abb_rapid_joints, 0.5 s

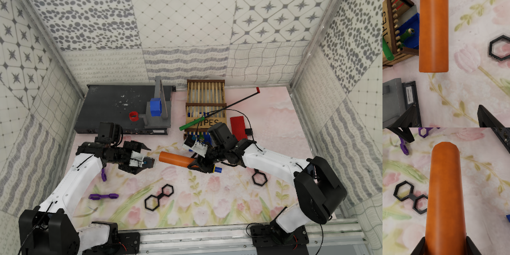R joints 38 87 54 -17 -31 -18, 248 -1 126, 10 75 -66, 93 -30 -20, 41. L joints -9 71 53 -46 32 99, 266 173 148, 26 -58 -77, -83 26 -48, 67. Camera -138 5 928, 57 -1 -82, -5 -100 -2
T_ROB_R: MoveAbsJ [37.7,86.6,53.8,-17.4,-31.2,-18.2], vmax, fine, tool0;
T_ROB_R: g_MoveTo 41.0;
T_ROB_L: MoveAbsJ [-9.2,71.2,53.3,-46.2,31.7,98.7], vmax, fine, tool0;
T_ROB_L: g_MoveTo 66.5;

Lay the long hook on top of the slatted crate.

T_ROB_R: MoveAbsJ [41.2,92.8,58.9,-14.9,-27.0,-15.1], vmax, fine, tool0;
T_ROB_R: g_MoveTo 0.0;
T_ROB_L: MoveAbsJ [-9.5,70.9,54.6,-43.9,34.0,100.7], vmax, fine, tool0;
T_ROB_L: g_MoveTo 67.2;
